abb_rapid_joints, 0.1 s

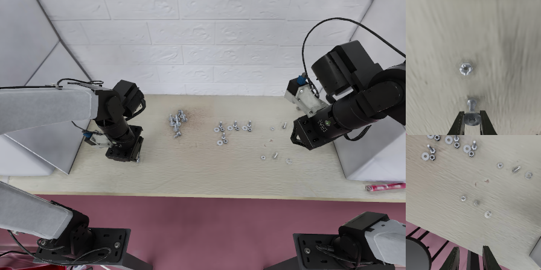R joints 27 64 59 -64 1 0, 215 -204 164, 33 16 -93, 44 -90 1, 26. L joints -19 86 48 -48 0 -101, 233 228 32, 6 -3 -100, 99 -15 7, 17. Camera -85 12 569, 60 3 -80, 3 -100 -1
T_ROB_R: MoveAbsJ [26.7,63.8,58.8,-63.7,0.7,0.2], vmax, fine, tool0;
T_ROB_R: g_MoveTo 25.6;
T_ROB_L: MoveAbsJ [-19.1,85.6,47.9,-48.1,0.4,-100.5], vmax, fine, tool0;
T_ROB_L: g_MoveTo 17.2;

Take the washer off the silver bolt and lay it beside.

T_ROB_R: g_MoveTo 26.0;
T_ROB_L: MoveAbsJ [-19.1,81.5,47.7,-49.7,0.1,-100.5], vmax, fine, tool0;
T_ROB_L: g_MoveTo 0.0;
